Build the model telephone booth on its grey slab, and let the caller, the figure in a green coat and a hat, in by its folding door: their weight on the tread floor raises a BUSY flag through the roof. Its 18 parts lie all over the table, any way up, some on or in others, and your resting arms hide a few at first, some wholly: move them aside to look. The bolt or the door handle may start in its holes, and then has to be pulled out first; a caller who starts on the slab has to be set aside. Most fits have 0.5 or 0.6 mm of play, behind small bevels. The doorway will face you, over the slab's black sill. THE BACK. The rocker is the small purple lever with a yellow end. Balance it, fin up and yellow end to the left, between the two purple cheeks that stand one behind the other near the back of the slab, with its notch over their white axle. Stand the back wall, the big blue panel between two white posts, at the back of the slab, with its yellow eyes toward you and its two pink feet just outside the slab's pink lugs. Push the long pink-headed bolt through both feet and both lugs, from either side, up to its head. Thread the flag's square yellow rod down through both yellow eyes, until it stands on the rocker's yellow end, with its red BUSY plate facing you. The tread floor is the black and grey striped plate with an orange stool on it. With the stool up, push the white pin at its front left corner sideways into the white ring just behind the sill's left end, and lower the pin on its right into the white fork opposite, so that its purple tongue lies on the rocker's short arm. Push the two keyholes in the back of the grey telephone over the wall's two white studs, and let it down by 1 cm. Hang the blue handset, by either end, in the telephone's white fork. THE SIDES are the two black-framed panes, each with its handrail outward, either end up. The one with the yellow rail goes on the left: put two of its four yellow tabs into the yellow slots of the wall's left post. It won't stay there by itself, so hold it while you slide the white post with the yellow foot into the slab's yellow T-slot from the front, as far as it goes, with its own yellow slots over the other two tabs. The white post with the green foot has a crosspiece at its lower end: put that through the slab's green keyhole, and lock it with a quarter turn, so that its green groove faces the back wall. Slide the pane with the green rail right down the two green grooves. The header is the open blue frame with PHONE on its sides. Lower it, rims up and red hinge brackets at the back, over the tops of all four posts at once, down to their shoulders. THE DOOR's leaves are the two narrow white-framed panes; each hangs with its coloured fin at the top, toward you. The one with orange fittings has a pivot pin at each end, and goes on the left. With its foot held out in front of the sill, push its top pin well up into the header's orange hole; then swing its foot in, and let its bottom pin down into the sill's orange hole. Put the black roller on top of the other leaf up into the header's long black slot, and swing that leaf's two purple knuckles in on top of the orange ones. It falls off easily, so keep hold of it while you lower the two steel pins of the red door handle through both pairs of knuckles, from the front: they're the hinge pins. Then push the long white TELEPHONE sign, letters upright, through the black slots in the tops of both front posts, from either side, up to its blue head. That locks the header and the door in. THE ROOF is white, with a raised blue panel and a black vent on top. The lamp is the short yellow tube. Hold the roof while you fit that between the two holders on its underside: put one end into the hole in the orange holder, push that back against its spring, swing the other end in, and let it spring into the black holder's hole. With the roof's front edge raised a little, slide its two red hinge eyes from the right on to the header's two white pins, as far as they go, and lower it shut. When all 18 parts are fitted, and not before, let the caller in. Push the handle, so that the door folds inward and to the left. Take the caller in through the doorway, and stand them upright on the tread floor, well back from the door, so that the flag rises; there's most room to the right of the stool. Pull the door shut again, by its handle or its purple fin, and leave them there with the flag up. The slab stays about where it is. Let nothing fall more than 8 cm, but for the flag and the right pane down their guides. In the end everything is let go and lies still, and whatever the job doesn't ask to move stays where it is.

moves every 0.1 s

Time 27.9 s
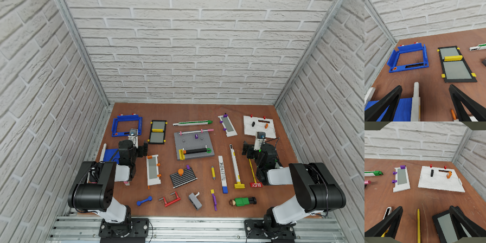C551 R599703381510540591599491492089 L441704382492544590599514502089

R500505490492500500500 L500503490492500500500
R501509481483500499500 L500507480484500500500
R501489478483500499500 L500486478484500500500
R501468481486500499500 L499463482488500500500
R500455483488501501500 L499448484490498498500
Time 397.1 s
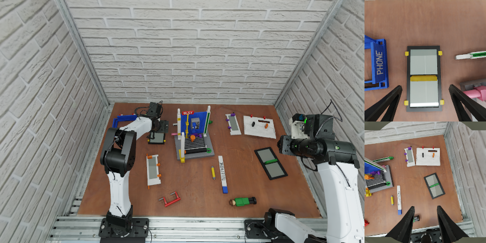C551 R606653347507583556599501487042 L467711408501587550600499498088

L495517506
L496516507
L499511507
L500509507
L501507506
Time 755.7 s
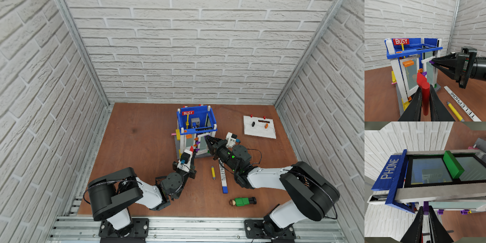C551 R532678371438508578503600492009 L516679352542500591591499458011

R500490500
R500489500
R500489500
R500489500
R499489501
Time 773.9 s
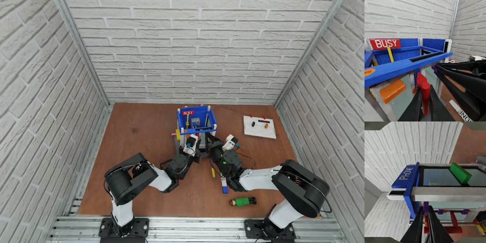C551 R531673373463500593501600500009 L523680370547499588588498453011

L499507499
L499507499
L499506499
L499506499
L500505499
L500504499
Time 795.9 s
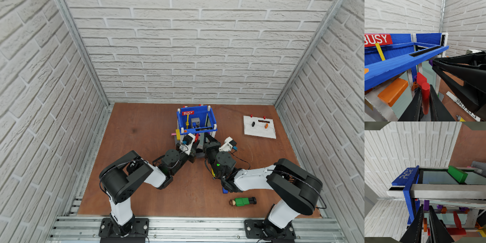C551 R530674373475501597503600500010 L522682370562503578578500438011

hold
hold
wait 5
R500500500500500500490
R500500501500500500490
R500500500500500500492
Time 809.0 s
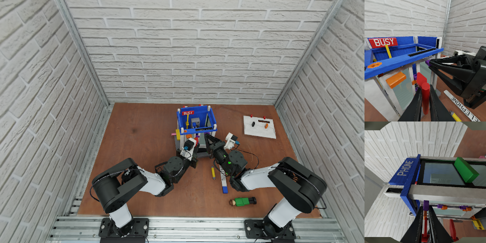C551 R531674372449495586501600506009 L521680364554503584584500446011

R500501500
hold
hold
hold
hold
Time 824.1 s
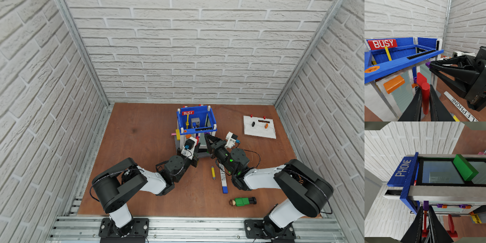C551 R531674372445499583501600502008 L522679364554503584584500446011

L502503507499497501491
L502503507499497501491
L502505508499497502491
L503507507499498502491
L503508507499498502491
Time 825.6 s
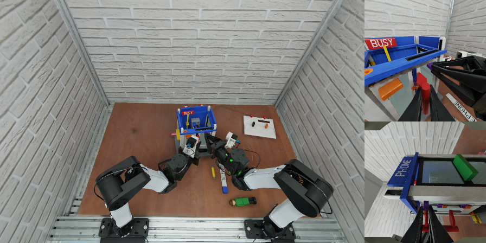C551 R531674372445499583501600502008 L523680367551504586586500449011

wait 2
L500499501
hold
L500499502
hold
L500500502
L500500502
L499501503
L499501503
L499501503
L499501503
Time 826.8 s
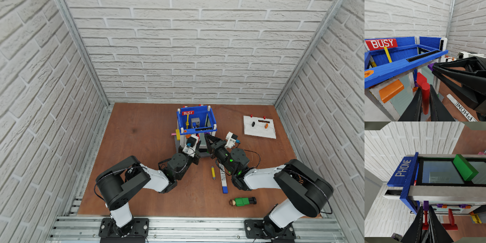C551 R531674372445499583501600502008 L523679368551504586586501449011

L499500503
L499501503500500499491
L499500503
L500500503
L499498503
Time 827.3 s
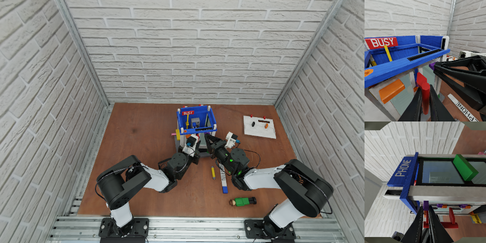C551 R531674372445499583501600502008 L522680369550505586587501450011

L499497503
L499498503
L500498503
L501498503
L501497503
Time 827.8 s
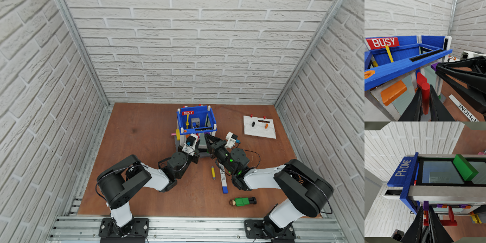C551 R531674372445499583501600502008 L522680369550505587587501450011

L500498502
L500498502
L500498502
L500498502
L500498502
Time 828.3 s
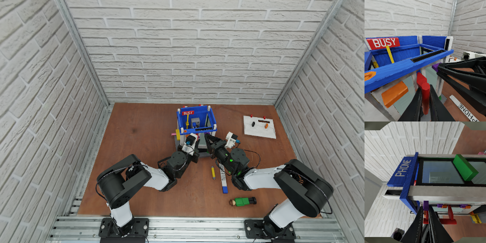C551 R531674372445499583501600502008 L522680370549505587587501450011

L501498502
L501498501
L501498501
L501498500
L501498500
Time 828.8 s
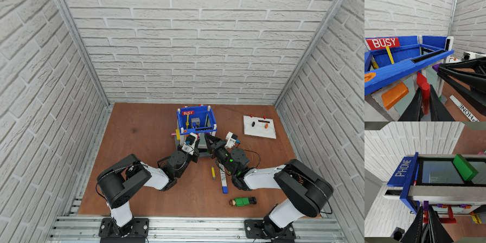C551 R531674372445499583501600502008 L522680370550505586586501450011

L501498500
hold
L500498500
L500498500
hold
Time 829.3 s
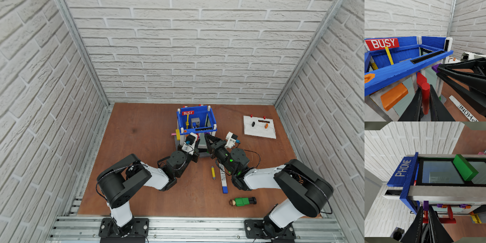C551 R531674372445499583501600502008 L522680370551504586586500449011

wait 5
L501501500
L501501499499499500491
hold
L501500498
L501501499
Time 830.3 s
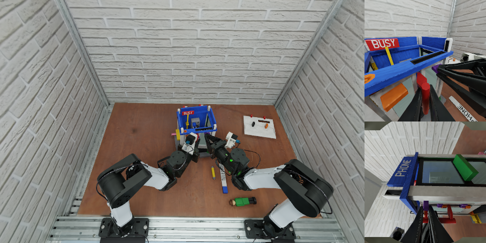C551 R531674372445499583501600502008 L522680371551504586586500449011

hold
L500502499
R500500500 L500502499
L500503499
L500503499
L501504499
L501504499
L501504499
L500502499
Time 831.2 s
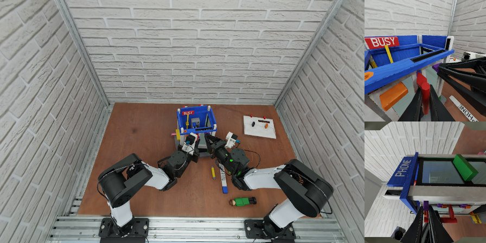C551 R531674372445499583501600502009 L522680371550504586586500450011

L500502499
L500503499
L500503499
L500504498
L500505498
L500505498
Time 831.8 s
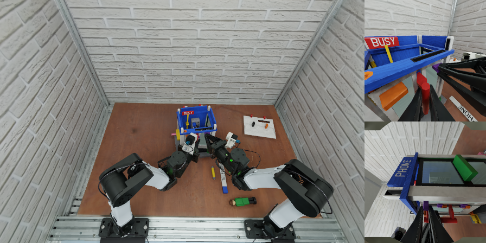C551 R531674372445499583501600502009 L522681371550504586586499450011

L500506498
L500507498
L500507498
L499508498
L499508498
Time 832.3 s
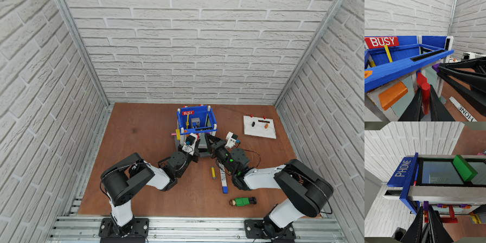C551 R531674372445499583501600502009 L522681371550503586586499450011

L499508498
L499509498
L499509498
L499509498
L499510498
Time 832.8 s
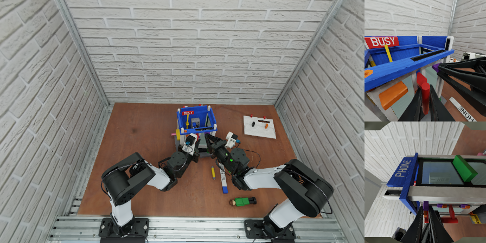C551 R531674372445499583501600502009 L522681371550502587587499450011

L499510498
L499510498498500502491
L499510498498501502491
L499510498498501502491
L499508499
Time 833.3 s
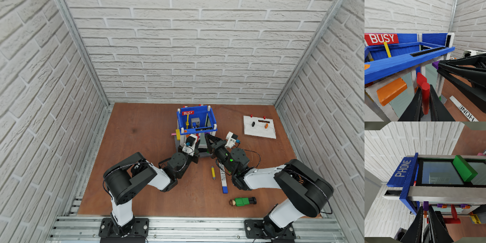C551 R531674372445499583501600502009 L522682371550503587587499450011

L499506499
L498506499
L498505499
L498505499
L499506499
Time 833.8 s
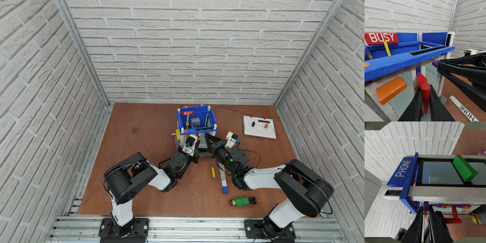C551 R531674372445499583501600502009 L522683371550503587587499450011

L499506499
L499506499
L499506499
L500506498
L500506499
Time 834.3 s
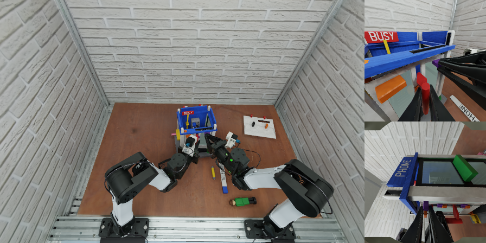C551 R531674372445499583501600502009 L522683371550503587587499450011

L500506499
L499506499
L500506499
L499507499
L499507499
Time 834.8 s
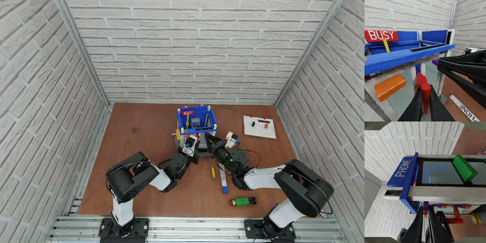C551 R531674372445499583501600502009 L522684371550502587587499450011

L499508499
L499508499
L500509499
L500509499
L499509499498500502491
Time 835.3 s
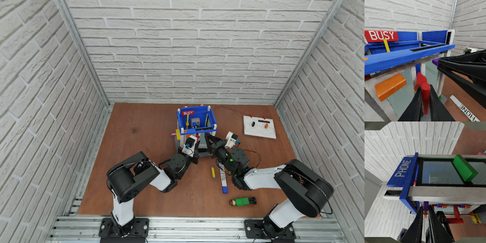C551 R531674372445499583501600502009 L522684371550502587587499450011

L500500500500500500491
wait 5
L500500500
L500500500499500501491
L499499501
R500499500
hold
hold
L500498500498500502491
hold
R500498500
hold
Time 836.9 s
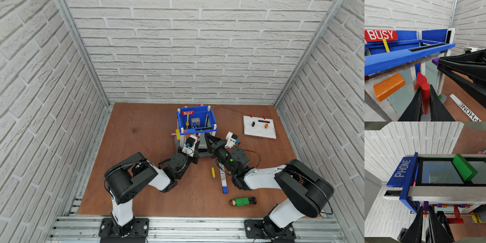C551 R531674372444499583500600501009 L522684370550504586587500450011

hold
hold
L500499501
hold
L500499501
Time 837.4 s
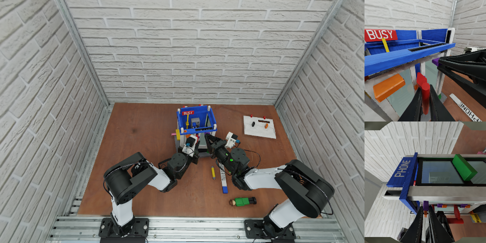C551 R531674372444499583500600501009 L522684370550505586586500450011

L500500501500500501491
hold
hold
L500501500
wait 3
L500502500
L500503500
L500503500
L500504500
L500504500
L500505500
L500505500
L500505500
L500506500
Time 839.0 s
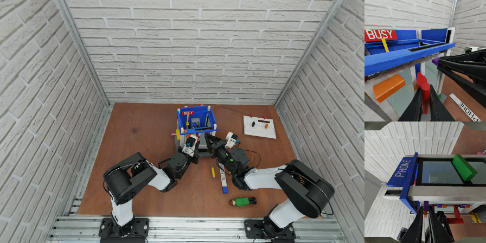C551 R531674372445499583501600501009 L522684370550505586586500450011

L500507500
L500507500
L500507500
L499508500
L499508500
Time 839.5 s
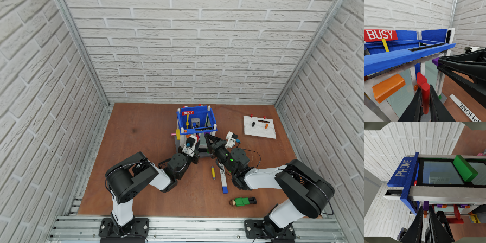C551 R531674372445499583502600502009 L522684371550504586587499450011

L499508500
L499508499
L499508499
L499508499
R500500500500500500492 L500500500500500500491
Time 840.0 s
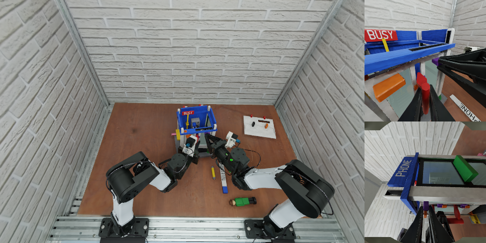C551 R531674372445499583502600502008 L522684371550503586587500450011

hold
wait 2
L500501500500500500514
L500500500500500500508
L500500500500500500505
L500492500502500498500
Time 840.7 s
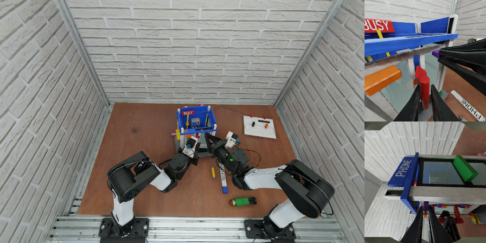C551 R531674372445499583502600502008 L522688370550508586586501450018

L500486500503500496500
L500486500504500496500
L500486500504500496500
L500487500503500496500
L500489500503500497500
L500492500
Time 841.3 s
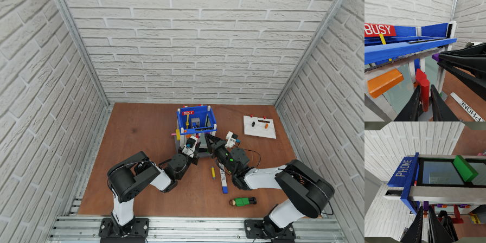C551 R531674372445499583502600502008 L522686371550505586587500450018

L500493500
L500495500
L500497500
L500498500
hold
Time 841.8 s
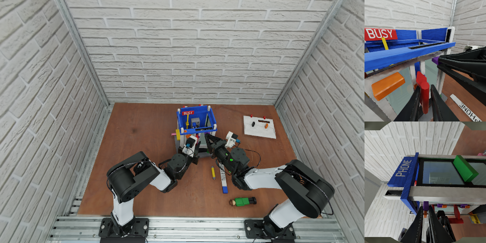C551 R531674372445499583502600502008 L522685371550503586587500450018

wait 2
L500500500499500500495
L500500500499500500495
hold
L500503500
L500505500
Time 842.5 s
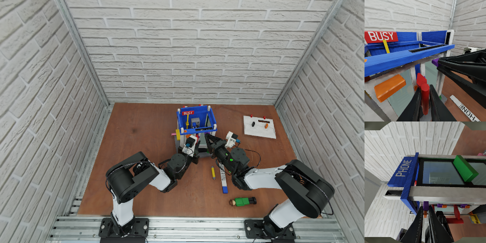C551 R531674372445499583502600502008 L522684370550502586587500450013

L500504500
L500503500
L500502500
L500501500
hold
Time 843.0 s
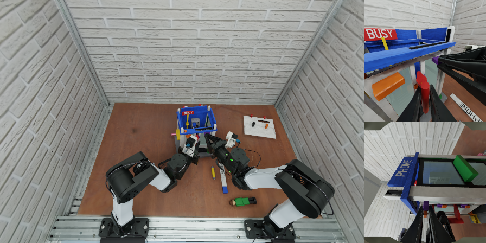C551 R531674372445499583502600502009 L522685370550504586587500450013

hold
L500500500500500500488
L501500500500500500488
L501500500501500500490
L500500500501500500491
L501499500501500500491
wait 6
R500500500500500500514
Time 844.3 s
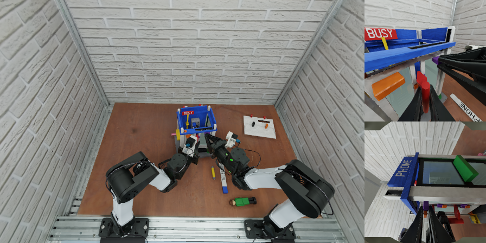C551 R531674372445499583502600502009 L522685370550504586587500450011

R500500500500500500508
R500500500500500500506
hold
hold
L500502501
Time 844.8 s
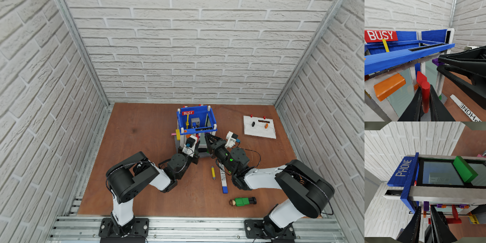C551 R531674372445500583504600503016 L522684370550503586587500450011

L500502501
L500502500
hold
hold
hold
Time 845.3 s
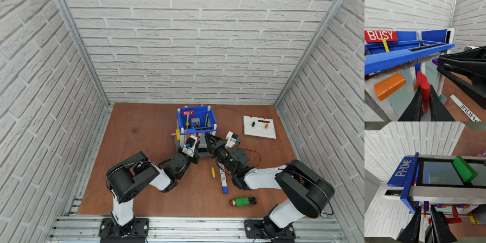C551 R531674372445500583503600503016 L522684371550502586587500450011

hold
hold
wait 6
L500502500
L500502500
L500502500499500500491
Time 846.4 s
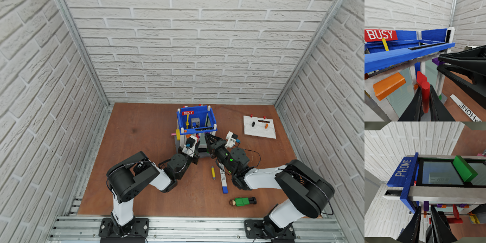C551 R531674372445500583503600502016 L522684371550503586587500450011

L500502500
hold
L500502500498500500491
L500502500
L500502500
hold
L500502500
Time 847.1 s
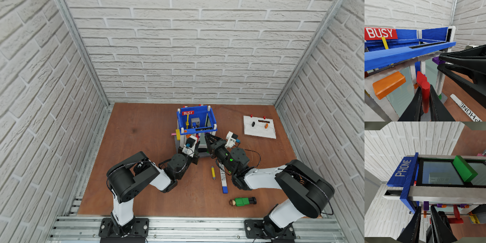C551 R531674372445500583503600502016 L522685371550503587587500450011

L500503500
L500503500
L500503500
L500504500
L500504500
L500505500
L500505500499500501491
L500506500
L501506500
L501506500
L500507500
L500508500
L500508500
L500500500500500500491
hold
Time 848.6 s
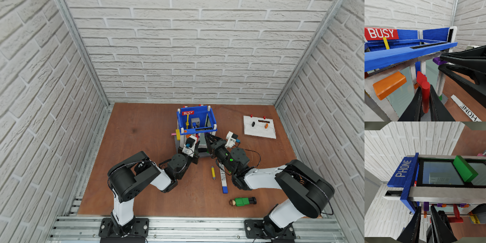C551 R531674372445499583503600502016 L522685371549503587587499451011

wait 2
L500500500500500500514
L500500500500500500506
hold
L500496500
L500493500
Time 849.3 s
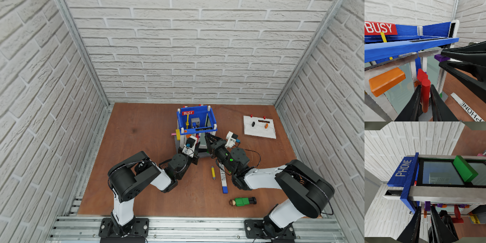C551 R531674372445499583503600502016 L522687371549505587587499451016

L500493500
L500493500
L500494500
L500494500
L500496500
hold
